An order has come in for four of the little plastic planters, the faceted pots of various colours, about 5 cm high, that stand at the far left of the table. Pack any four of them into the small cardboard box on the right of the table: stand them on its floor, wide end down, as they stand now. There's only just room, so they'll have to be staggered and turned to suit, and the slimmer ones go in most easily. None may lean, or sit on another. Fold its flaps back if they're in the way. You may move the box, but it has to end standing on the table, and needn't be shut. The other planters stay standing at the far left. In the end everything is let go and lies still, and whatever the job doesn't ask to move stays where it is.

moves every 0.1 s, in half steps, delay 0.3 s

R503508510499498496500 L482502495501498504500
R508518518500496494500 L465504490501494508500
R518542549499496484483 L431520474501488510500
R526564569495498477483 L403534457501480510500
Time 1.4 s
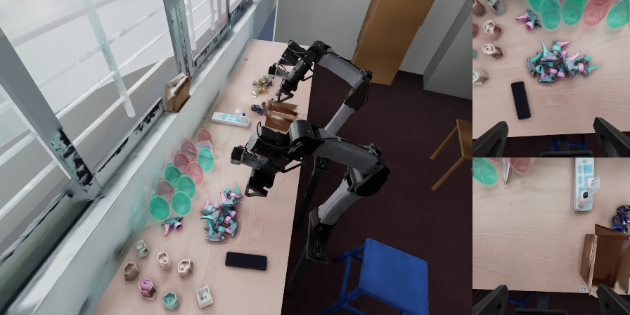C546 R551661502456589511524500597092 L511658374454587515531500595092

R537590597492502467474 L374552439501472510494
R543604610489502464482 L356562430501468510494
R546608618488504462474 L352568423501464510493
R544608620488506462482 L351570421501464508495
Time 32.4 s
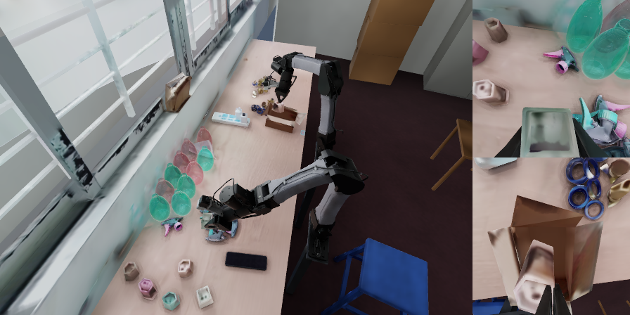C546 R561699546492599506544498590003 L473701364422563508509499600040

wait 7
R495510504503496503498 L507502510500504500490
R487520511506490506498 L513504521500506500490
R485544513506492506498 L530504554500514500490
R488570508504494505498 L539502582498520501490
R494586502 L554502611499528503490
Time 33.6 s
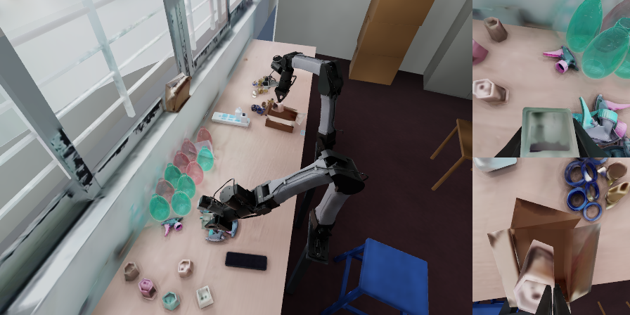C546 R561698547490599507543497590003 L474702364423563508509499600040

R494588502 L564506622499530503490
R496586499501498502498 L570508627498530501490
R497584497498498501498 L568508628499530503490
R499572492 L565506626499526503490
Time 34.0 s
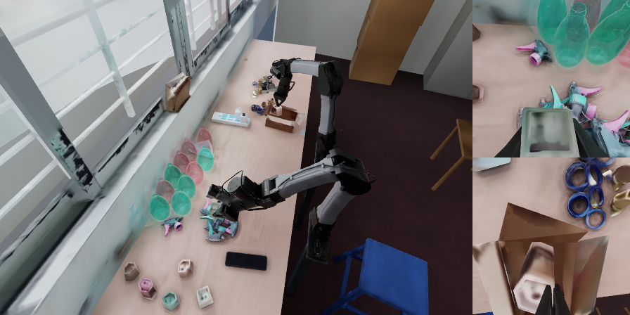C546 R560708548489599509542496591003 L482703379425564519524499597040

R503562489492498496498 L566510624499524503490
R501552485492498496498 L565508624501524502490
R501546485490498495498 L562506623501524502490
R500546481490500495498 L563506625501524504490
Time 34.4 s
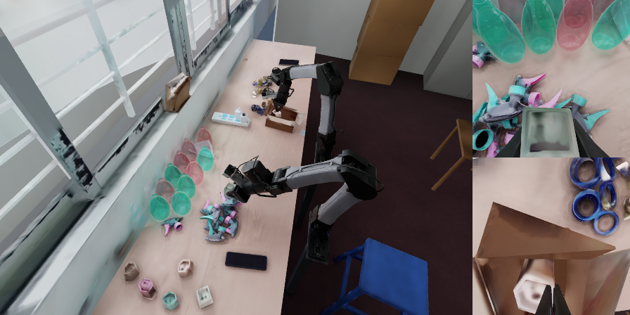C546 R560716548488599510542496591003 L495705403432564536547500588040

R499544477490500495498 L562510629501524502490
R495544477490500495498 L561516634498526501490
R493544473489500493498 L557514635498526501490
R490542474490502495498 L545498637504524505490
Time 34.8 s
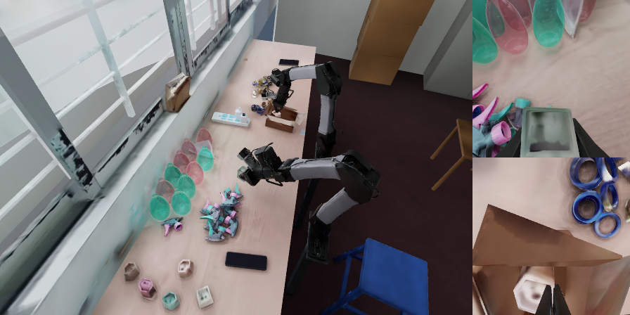C546 R559717549488599511541495591003 L510706426442563551566500575040

R490542474490502495498 L539490637509522508490
R492544475489502493498 L527506619511516509490
R495548477489500493498 L519522607511512509490
R500546479489502493498 L503550570508504506490
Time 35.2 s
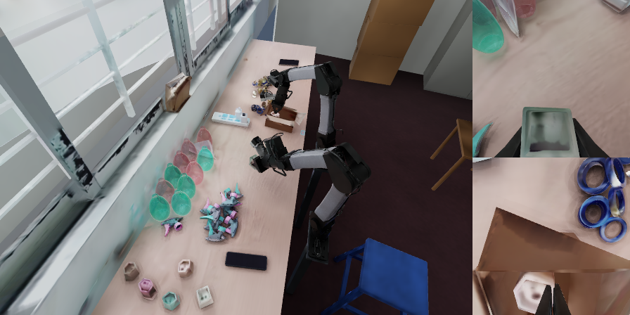C546 R557718547488599511540495591003 L524711448456566561581500559040

R503542482490502495498 L491564543508498504490
R505538484492502494498 L482558523506492505490
R505538484492502494498 L487558506503492501490
R505538482490502495498 L491554499498492501490
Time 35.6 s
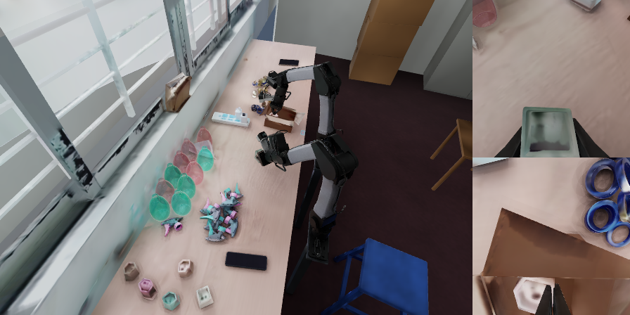C546 R555719546488599510540496592003 L530718462462564567587500550040

R507538481489502493498 L492550494496492499490
R505534484492502494498 L492538496496492499490
R503522489494502495498 L492528496496492499490
R503508495 L492522496498492501490
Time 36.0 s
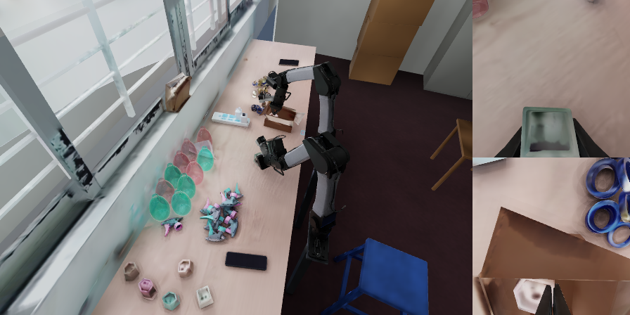C546 R555720546488599509540496592003 L529725463462564567587500550040

L492522496498492501490
L492522496496492499490
L492524494496492499490
L494518495496494499490
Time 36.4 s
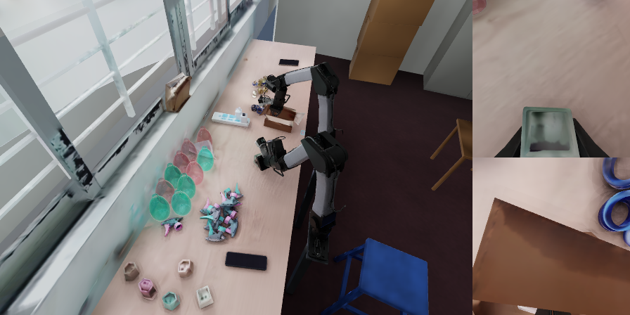C546 R556724544490599506541498591003 L529726463462564567587500549040

L496508499
hold
hold
hold
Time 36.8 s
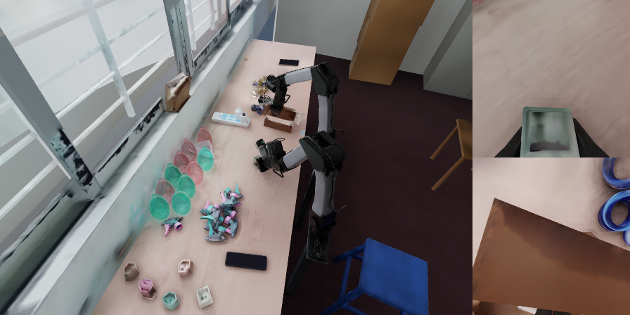C546 R556724544490599506541498591003 L529729462461565565586500552040

hold
L499498504
L499498504
L499496503
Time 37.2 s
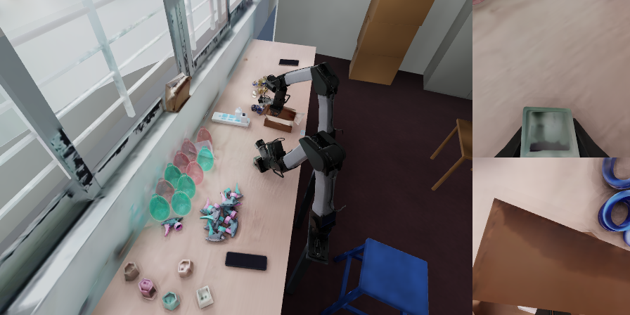C546 R556724544490599506541498591003 L529730462460565564585500553040

L499496504
L499494503
L499496503
L499496504
L499496503
L499496503
L499496503
hold
R498498501500500500519 L501498502500500500522
R498498501500500500519 L502500499500500500522
R498498501500500500514 L502500499500500500516
hold
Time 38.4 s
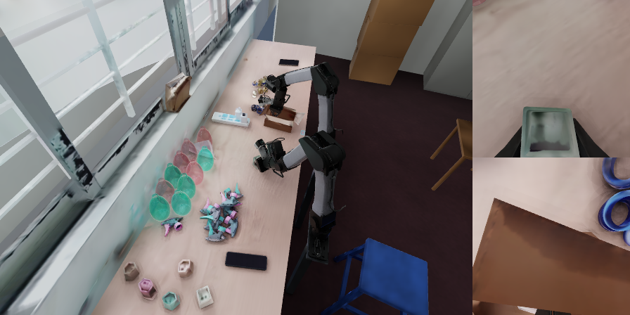C546 R556724544490599506541498591005 L528729462460565565585500553042

hold
hold
L508498487495500497500
L514494472492500496500
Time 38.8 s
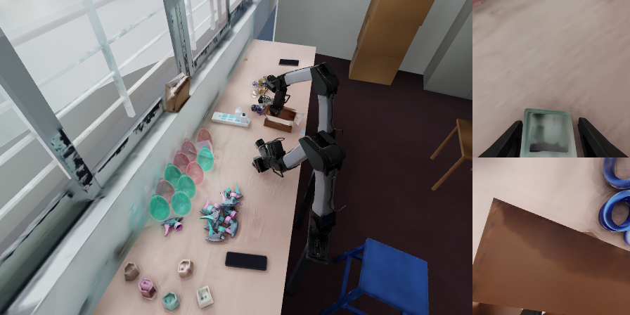C546 R556724544491599506541498591021 L528729462460565565585500552060

R500488500 L526472450490500495500
R502478499 L538450429489500493500
R503466497 L523450400487496492500
R508456491497500499500 L505468383484490488500
R510426486 L476498357477484482500
R512398484495500497500 L454514334474478479500
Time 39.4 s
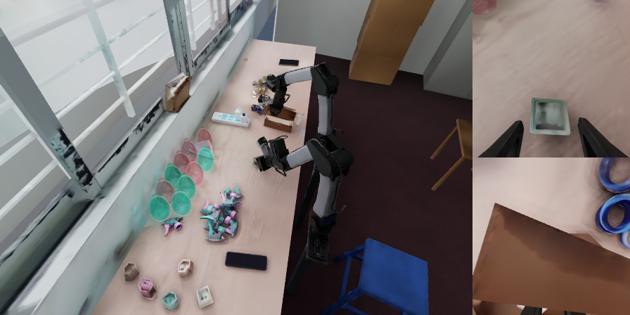C546 R555723545490599507541498591021 L531721458459564566585500552060

R504380453497488497500 L447516326476478476500
R497376417496476495500 L453512332478480478500
R477412367497460497500 L457510339482482476500
R461446344501448497500 L462506346484484476500
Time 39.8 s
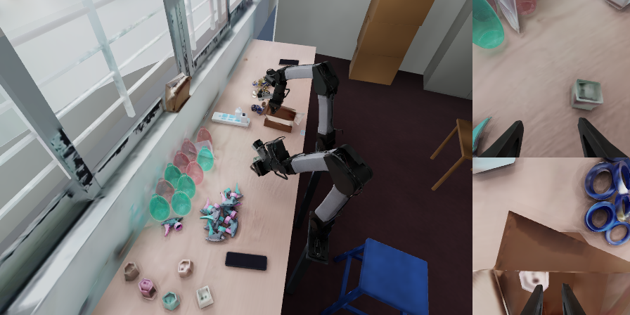C546 R554714546490599507541498591021 L522712440452566558577500563060

R459480331501444497505 L457496352486484477500
R465504329501442496505 L450480363490486480500
R467514336501444496500 L447476366493486483500
R463516344504446499500 L451484365494486481500
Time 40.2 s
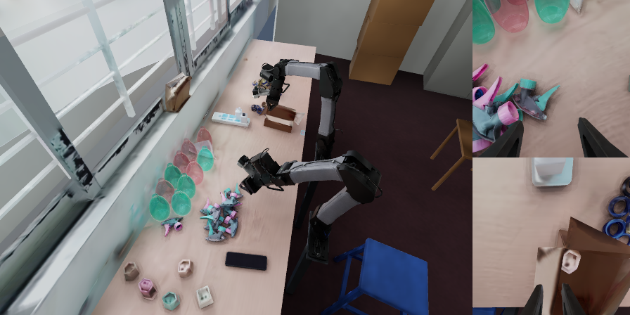C546 R545701529486599507521496598022 L508711413447573544564500577060

R459518349505446503500 L456502363495486477500
R453520353506446506500 L459508364497486476500
R451522358507448508500 L460508366499488477500
R448528361506450506500 L458506368501488477500
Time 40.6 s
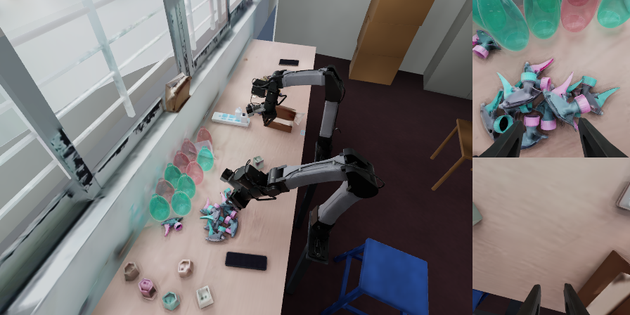C546 R537704500489599500486499599026 L493704389442575532550502587060

R453546385506458505500 L460508368503490478500
R458556408505468503500 L463510369503490478500
R473548456506482505500 L467516370507490477500
R492542488504492501500 L470518371509490474500
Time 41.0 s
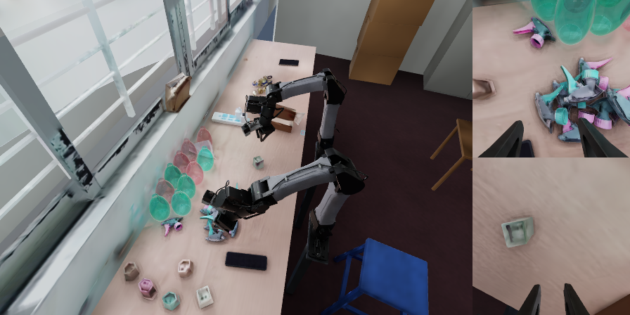C546 R530708473487599497455497589026 L480702363442579521537503593060

R504530505 L472522372511488474500
R509524508 L477524373512488473500
R509518508 L476526378513488475500
R507514508 L476526378513486475500
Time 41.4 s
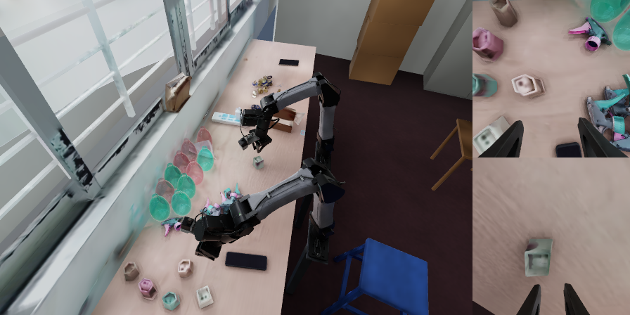C546 R526714464488599496446497584026 L468701338443581513526503597060

R509516508 L472534398512490479500
R509516508 L471542417512492484500
R508512506 L488554462512496484500
R504506505 L500562494512500486500
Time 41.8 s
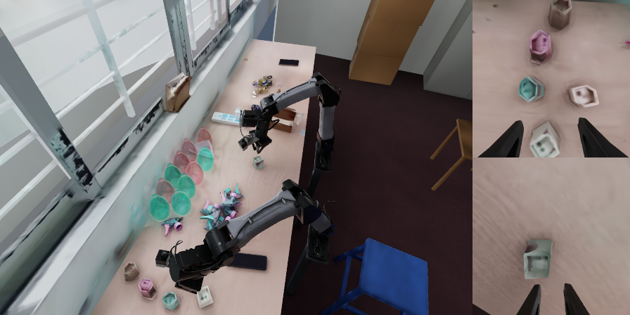C546 R526715464488599496446497584026 L455700313444583506516504599060

L518554511514502483500
L520540510512502486500
L521534508510500486500
L522530510511500488500
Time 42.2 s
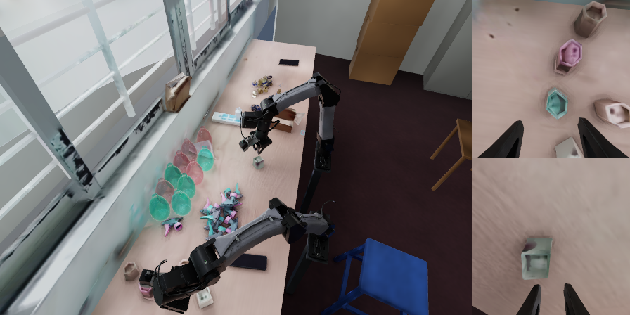C546 R527717465489599497446496584026 L448703304444583504513504599060

L522528510511500488500
L524530509511500488500
L521528512511502488500
L518526509510502491500
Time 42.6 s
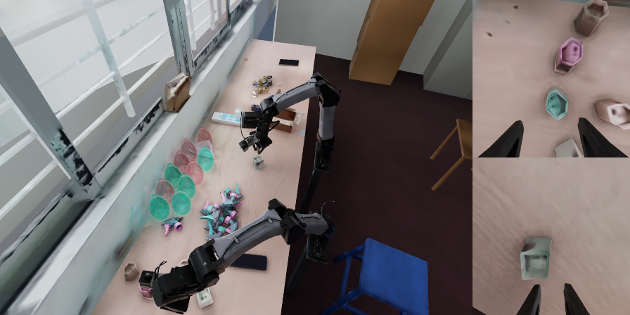C546 R527717465489599498446496584026 L448704304444583504513504599060

L513520507508502493500
L508510504505500496500
L504500499
L501496497
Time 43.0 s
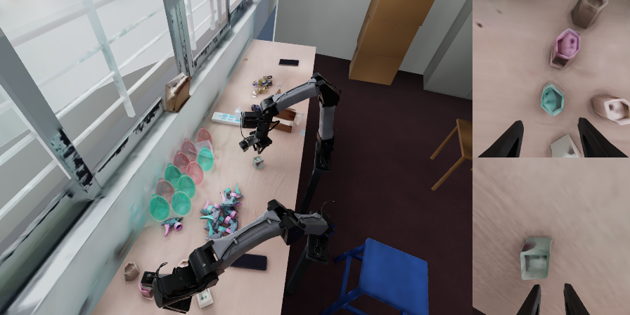C546 R527717465489599498446496584026 L450707305448585507513500599060

L501496496
L499496496
L499496498
L497496499
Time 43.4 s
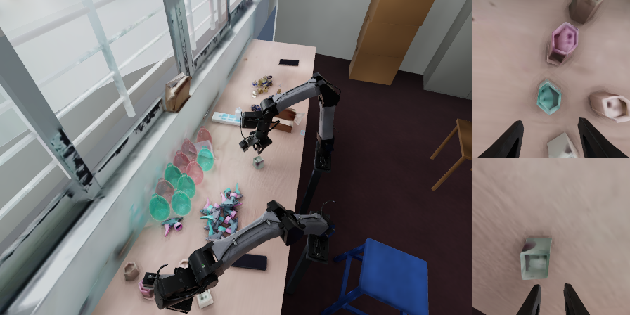C546 R527717465489599498446496584026 L451708306450586509513498599060

L498496501
L498496501
L498496501
L498496501
L498496501
L498496501
L498496501
L498496501
L498496501
R496506495501510502500 L489506497497500503500
R493512492499520504500 L478516497497500505500
R493522492499522504500 L470536497497500505500
R492526488500518506500 L463558497
R491528490501512504500 L464574499
R489528493501506504500 L466578505
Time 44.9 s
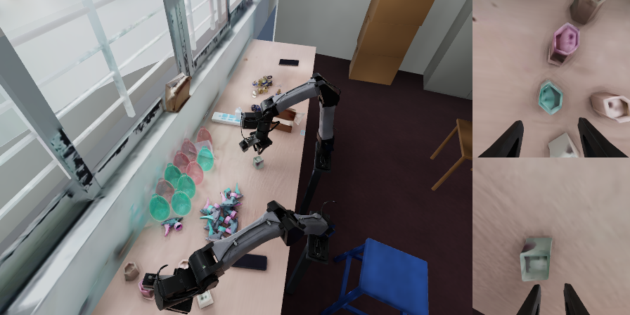C546 R527718465489599498449496586026 L450708305449586508513498599060

R486524496 L472570511499500498500
R488522495503504501500 L476562512
R489514497 L482546510
R489508497 L487532504
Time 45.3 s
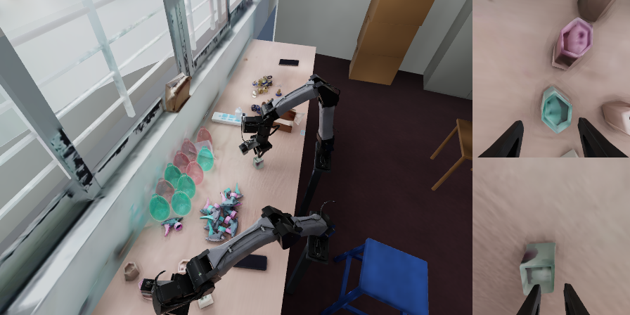C546 R527723464489599498452496588026 L447716304448585508513498599060

R491500497 L490524501
R491500497 L492524501
R491500497 L492524502
R491500499 L494524502
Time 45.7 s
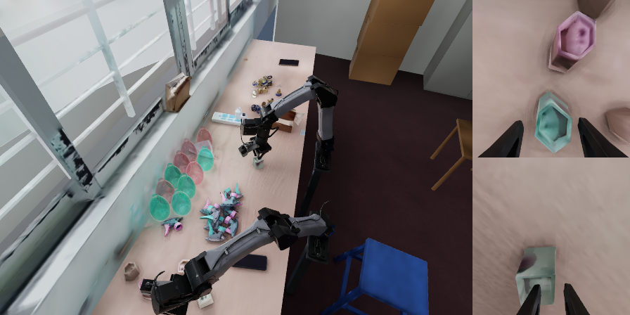C546 R527725464489599498452496588026 L446720305448585509514498599060

R493498498 L497524503
R494498500 L499520503
R494496500 L498510501
R496498499
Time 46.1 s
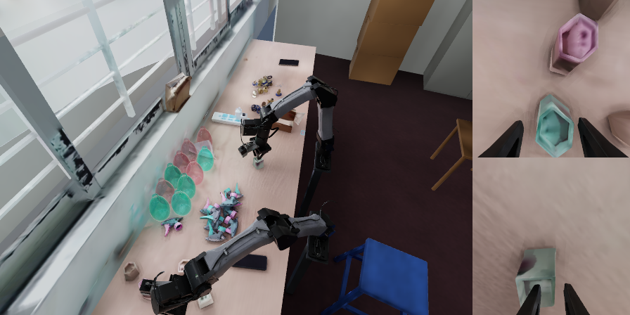C546 R527725463489599499453496588026 L445721305448585509514498599060

R496496499 L499496496
R496496499 L501496497
R496496499
R496496499
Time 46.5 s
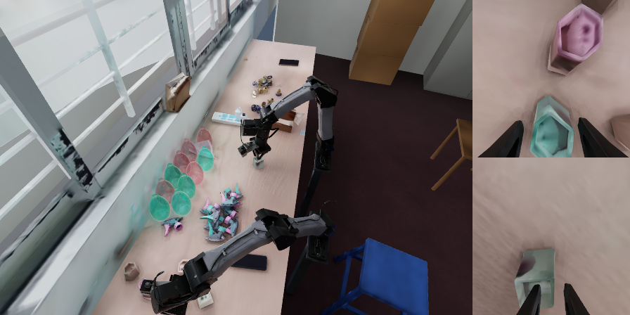C546 R526726463489599499454495588026 L445724306449586508513498599060

R496496499
R496496499
R497496499
hold
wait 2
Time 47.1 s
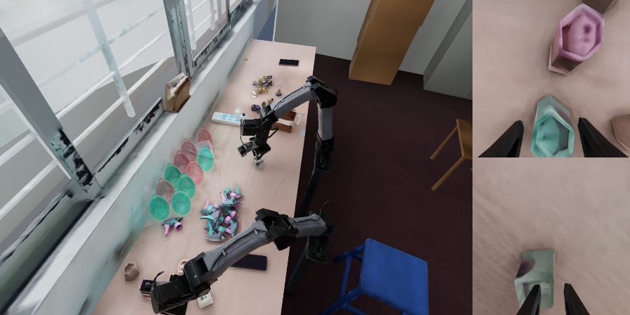C546 R526725463488599499454495588026 L445724306449586508513499599060

R500500500500500500475 L500498500502500499463
R500500500500500500475 L500496500502500499463
R500500500500500500491 L500498500502500499480
L500496500502500499483
L500496500502500499483
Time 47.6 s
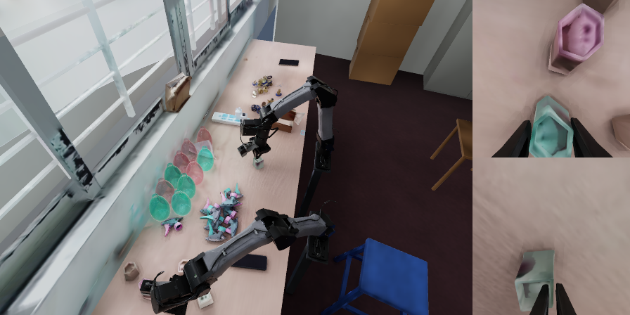C546 R526725463488599499454495588006 L445724306449586508513499599042

L501498502502502499483
L501502504
L504508505
R504486501499502498498 L513498508505502494490
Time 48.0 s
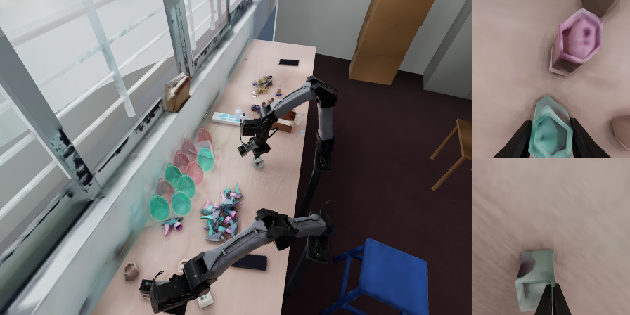C546 R526725463488599499454495588003 L444723305448585507513499599041

R507474502 L521486512505502490490
R520446523499524498498 L523450512506502492490
R542426546498546494498 L522418510505502494490
R572404582498580494498 L521398506502502499490
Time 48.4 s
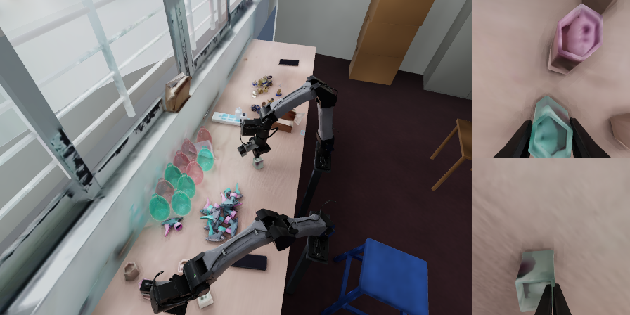C546 R525725463487599499454495588003 L445723306450586509513498599041

R589386615499608496498 L521390506499502504490
R602384631501624497498 L524404524499506504490
R609392631501630496498 L523406539499510504490
R614416628498634492498 L527414573495516510490
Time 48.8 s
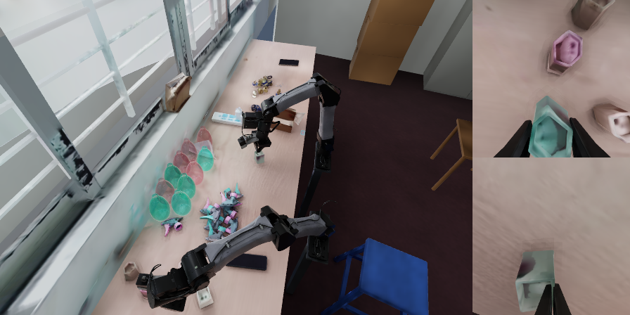C546 R528716470488599501475496597003 L446709306449586508513498599041

R617432624498638492498 L527408598492522521490
R620454621496642493498 L540422632492526521490
R618466620496644495498 L531430637491528526490
R615476617497640497498 L529448631493526523490
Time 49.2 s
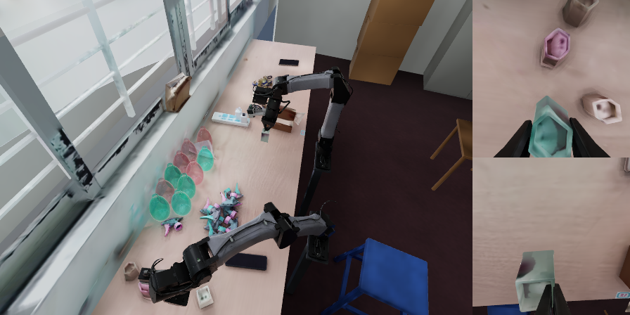C546 R540701492489599507541498591003 L451706311454588511514495599041

R608480615499636498498 L533464624494524521490
R605482614499632498498 L536468621495522518490
R603488612499630496498 L541468621495522518490
R593496603496614495498 L538464614498520520490
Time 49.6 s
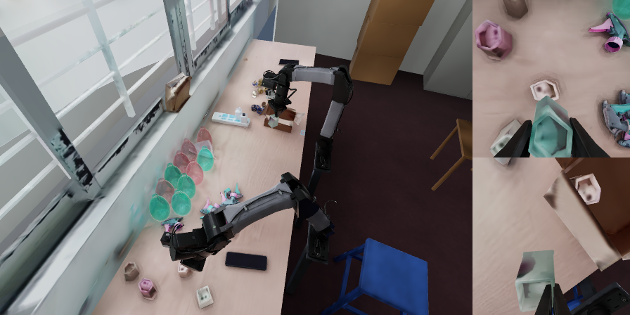C546 R555697515497599510592499540003 L461703334456588517527495596041

R583502589494600495498 L538466607497518518490
R562508552494566494498 L527468578497512518490
R546514525496538493498 L518472555499508515490
R530512501496518493498 L505472523499502515490
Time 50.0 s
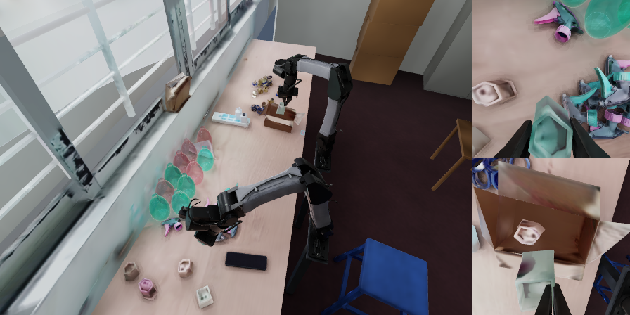C546 R568695537501599511597502476003 L471704355459588523540494591041

R521508493496508493498 L498472507496500514490
R518508492496506493498 L496470501496498514490
R518508492496504493498 L496470499496498514490
R518508492496504493498 L496470499496498514490
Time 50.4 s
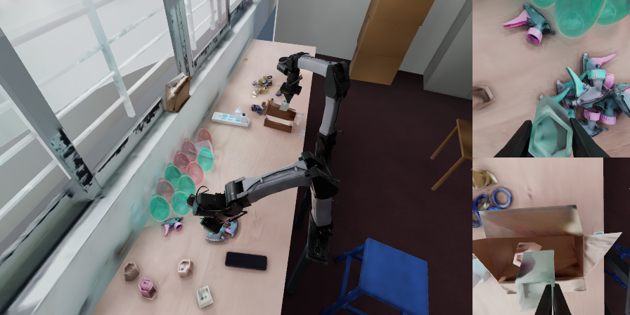C546 R573696543503599510590502456003 L474704364460588526546494589041

R518508492496502493498 L496470499497500516490
R518506492496502493498 L496474499496500514490
R516506491494502494498 L496482499497500509490
R513506489494502495498 L496494499
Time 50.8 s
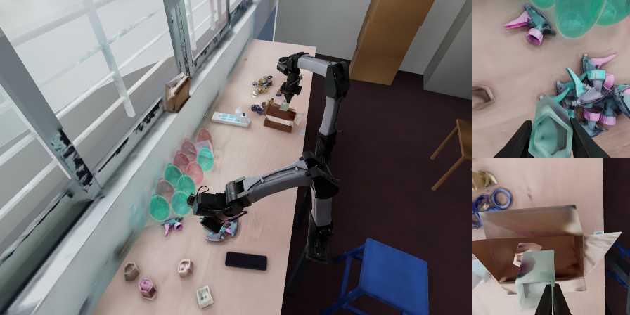C546 R573696543503599510589501455003 L474703364459587526545495589041

R510506491494500495498 L499504498
R506504492 L502506499
R503502495 L502504499
hold
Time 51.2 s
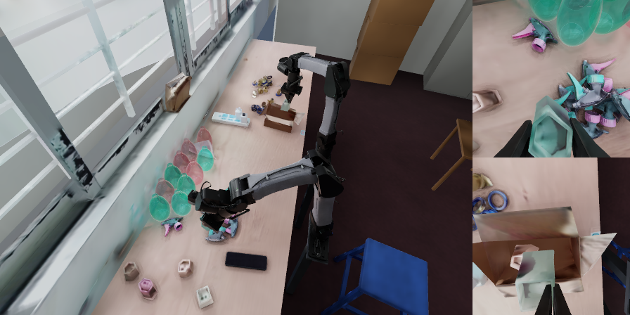C546 R575697543505599509589499454003 L473700364454585525546499589041

hold
hold
hold
R495512510503500503498 L505502509
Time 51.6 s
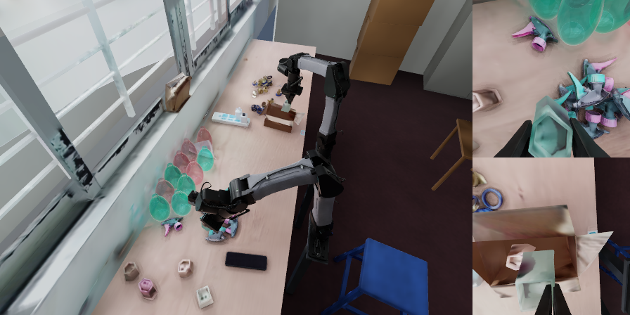C546 R576697542506600508589498454003 L474700364454585525546499589041

R491524518504498505498 L509502520
R486546523506498506498 L525504551500504500490
R479562534511498509498 L536500575501508502490
R475576533513498508498 L554498605501512504490
R475580535514498510498 L561498619501512504490
R476576531511498509498 L566502628501512504490
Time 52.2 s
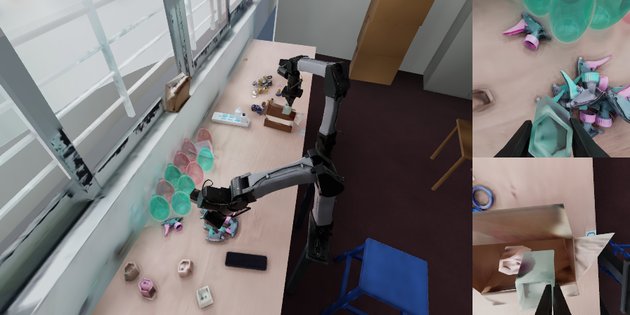C546 R577702541508600505589495454003 L476702369456586525547498588041

R479570528511498509498 L564504631501512504490
R481550527511498507498 L564506629501512504490
R483532524509498508498 L564508629501512504490
R480514529509498508498 L564506629503510503490
